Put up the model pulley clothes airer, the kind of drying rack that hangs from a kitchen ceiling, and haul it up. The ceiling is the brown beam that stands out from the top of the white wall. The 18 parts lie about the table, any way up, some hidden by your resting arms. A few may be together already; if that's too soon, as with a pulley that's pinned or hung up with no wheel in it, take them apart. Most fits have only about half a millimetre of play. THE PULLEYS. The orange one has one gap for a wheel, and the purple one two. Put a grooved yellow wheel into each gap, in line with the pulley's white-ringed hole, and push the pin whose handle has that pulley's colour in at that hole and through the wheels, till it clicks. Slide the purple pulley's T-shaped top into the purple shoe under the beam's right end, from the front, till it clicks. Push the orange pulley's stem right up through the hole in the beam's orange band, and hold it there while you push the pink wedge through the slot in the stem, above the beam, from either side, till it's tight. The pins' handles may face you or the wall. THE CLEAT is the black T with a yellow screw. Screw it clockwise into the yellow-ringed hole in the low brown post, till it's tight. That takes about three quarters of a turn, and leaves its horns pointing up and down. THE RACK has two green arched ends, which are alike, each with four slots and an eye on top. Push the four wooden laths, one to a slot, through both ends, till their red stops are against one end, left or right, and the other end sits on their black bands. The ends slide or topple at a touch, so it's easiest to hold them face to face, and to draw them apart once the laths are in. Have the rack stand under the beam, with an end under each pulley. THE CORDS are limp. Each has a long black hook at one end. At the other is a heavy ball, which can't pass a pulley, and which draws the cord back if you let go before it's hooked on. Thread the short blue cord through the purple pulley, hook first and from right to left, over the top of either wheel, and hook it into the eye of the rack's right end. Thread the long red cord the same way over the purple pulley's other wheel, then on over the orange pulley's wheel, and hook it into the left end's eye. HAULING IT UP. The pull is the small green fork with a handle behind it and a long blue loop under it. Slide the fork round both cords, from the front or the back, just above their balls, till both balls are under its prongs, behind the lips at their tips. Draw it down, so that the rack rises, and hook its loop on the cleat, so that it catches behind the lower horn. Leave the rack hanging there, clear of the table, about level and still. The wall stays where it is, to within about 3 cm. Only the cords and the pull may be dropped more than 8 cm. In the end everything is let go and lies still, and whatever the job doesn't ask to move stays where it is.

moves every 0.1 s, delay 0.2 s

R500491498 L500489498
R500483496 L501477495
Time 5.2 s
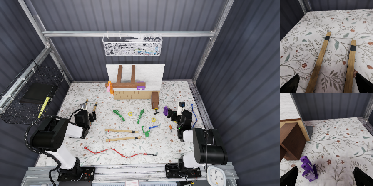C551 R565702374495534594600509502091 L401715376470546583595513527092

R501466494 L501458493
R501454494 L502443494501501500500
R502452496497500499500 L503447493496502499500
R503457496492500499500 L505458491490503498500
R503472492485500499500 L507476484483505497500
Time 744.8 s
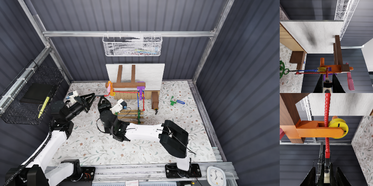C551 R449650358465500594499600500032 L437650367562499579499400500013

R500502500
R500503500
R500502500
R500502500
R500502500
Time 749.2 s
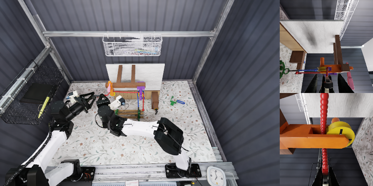C551 R446651365467500594499600500008 L437650366562499578499400500031

R502500501 L497499500
R502500501 L495500497
R502500500 L493500493
R502500500 L490500487
L486501484
L486501482
L488503481
R507511496501502492493 L493512486500505506500
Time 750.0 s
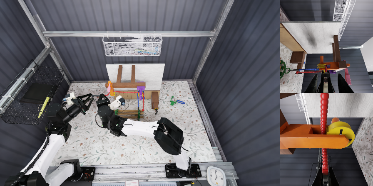C551 R446651365467500595499600500008 L432649362560498580499400498031

R512522492501503484493 L497520492502507511500
R520536488502503474493 L500531497504510519500
R525541484502503468493 L501539498507512525500
R525540481503502465493 L500542498509513528500
R526532481504503465493 L500541497510514529500
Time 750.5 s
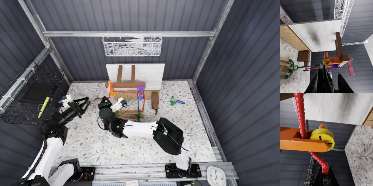C551 R450660365471505596515599499008 L430653359564502577510401494031

R525528485504504464493 L500539496511514529500
R524525489504504463493 L500537496511514529500
R520522493504504461493 L500533497512514528500
R517523496503503459493 L499529498513514528500
R512522501502503457493 L499530498513514528500
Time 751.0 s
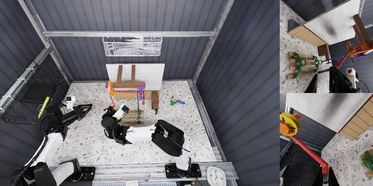C551 R456675360478515596555584500008 L429669358571518569541411481031

R508523505501502455493 L498532497513514529500
R500521510501502455493 L498535497513514530500
R496517514500502455493 L497538498513514532500
R493518517500502454493 L496541499514514534500
R493520520500502454493 L495543500515515536500
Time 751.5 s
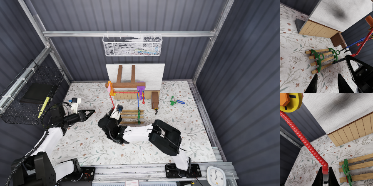C551 R457681361487521597587550501008 L429682358572533561564434460031

R499528522500502461493 L496543500515516536500
R504536522499502467493 L495544500514515536500
R507535517499502477493 L495540499512513532500
R506529514499501486493 L495537497509511528500
R505516507500501492493 L495529499507508522500
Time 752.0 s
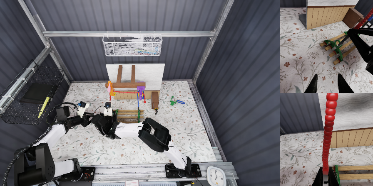C551 R452690369497524597600510501008 L427696358564551557575474439031

R503505504501501497493 L495523501507507517500
R502499502 L497515502504504511500
R502499502 L498510501502503506500
R502499501 L500506501501502503500
R502500501 L500505501
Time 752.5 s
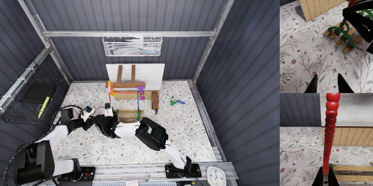C551 R453696371499526597600500501008 L426705357556561556572497431031

R502500501 L500505500
R503501501 L501505500
R503501501 L501505499
R503501501 L501503500
R502502500
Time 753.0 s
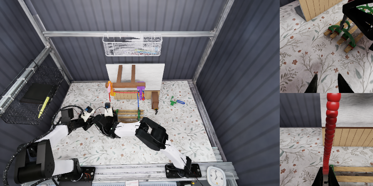C551 R453695372499525597600501501008 L426706357555562556571500430031

R502502500
R501503500
R501503499
R501503500
R501502500
R500502499
R500502499
R501502499
R501502499
hold
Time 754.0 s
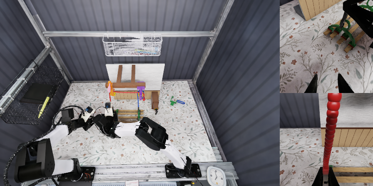C551 R454695372500524597600501500008 L426706357556562556571499430031

hold
hold
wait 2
R502501498503499499493
R504501497505499499493
R504500497505499499493
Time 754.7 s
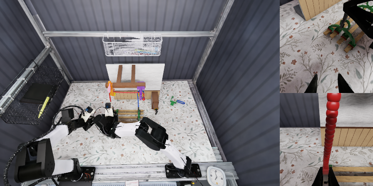C551 R454696372500524597600500500008 L426706357556562556571499430031

R501493499505500501493
R498489501504500503493
R499491501503500503493
R499493500
R499494500
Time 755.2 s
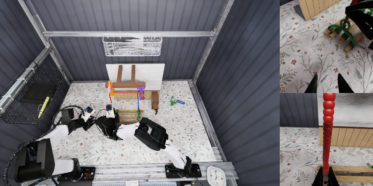C551 R456698371500521598600498500008 L426706357556562556571499430031

R500494500
R501494501
R503495500
R504494500
R504493501
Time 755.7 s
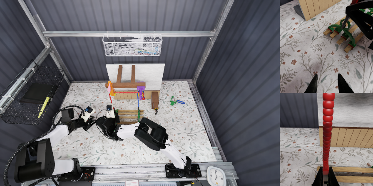C551 R456698371500520598600498501008 L426706357556562556571499430031

R504490501
R504490502
R505490502
R504490502
R504490501
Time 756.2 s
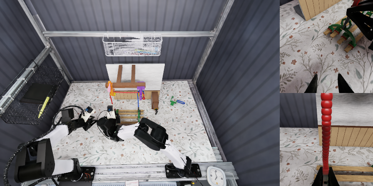C551 R457699371500520598600499501008 L426706357556562556571499430031

R503489501
R502488501
R502487501
R500487501
R499487500
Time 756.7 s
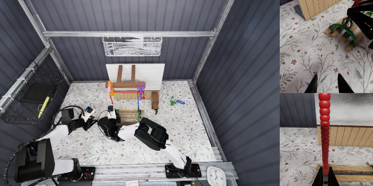C551 R458699371500520598600498500008 L426706357556562556571499430031

R498490499
R497493498
R497493498
R496493499
R496492498
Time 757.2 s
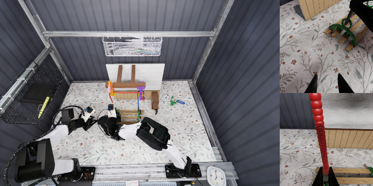C551 R459696371500520598600498500008 L426706357556562556571499430031

R496493498
R496493499
R495493499
R495493499
R495494499
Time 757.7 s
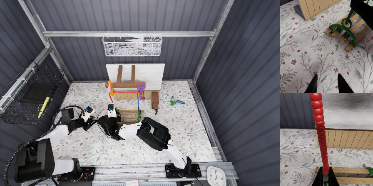C551 R459695371501520598600497500008 L426706357556562556571499430031

R496494500
R496494500
R497495500
R498497500
hold
hold
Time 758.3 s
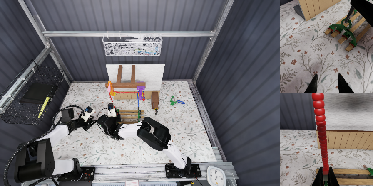C551 R459694371500520598600498500008 L426706357556562556571499430031

hold
hold
R499500500500500500517
R499500500500500500517
R499500500500500500514
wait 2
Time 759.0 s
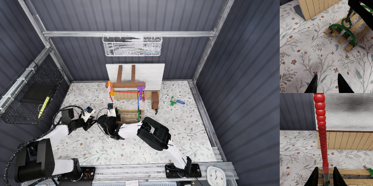C551 R458693371500519598600499500024 L426706357556562556571499430031

hold
R500502499
R500502498
R499501494
R499500490
R499500490
R501499489
R504498490
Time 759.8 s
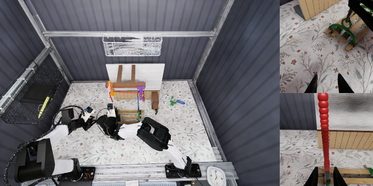C551 R457694370499520598600499501024 L426706357556562556571499430031

R505498490
R506499488
R507502487
R508504489499502498500
R509505493499502498500
